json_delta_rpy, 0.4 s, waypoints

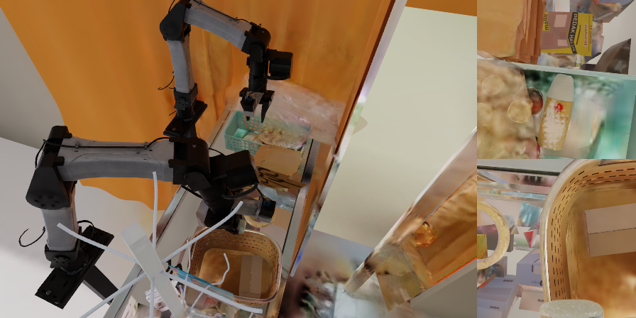R 386 -115 162, 31 8 -95, 15 -99 -3, 32. L 293 281 136, 10 -33 -94, -99 -10 -7, 45. Camera 519 -435 820, -24 60 -77, 93 37 0

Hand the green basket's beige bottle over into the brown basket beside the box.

{"right": {"position": {"x": 4.4, "y": -27.0, "z": -3.8}, "rotation": {"roll": -8.6, "pitch": 1.6, "yaw": 1.0}, "grip": 0.21}, "left": {"position": {"x": -16.0, "y": 13.2, "z": -14.0}, "rotation": {"roll": 3.9, "pitch": -0.7, "yaw": -7.4}, "grip": 0.47}}
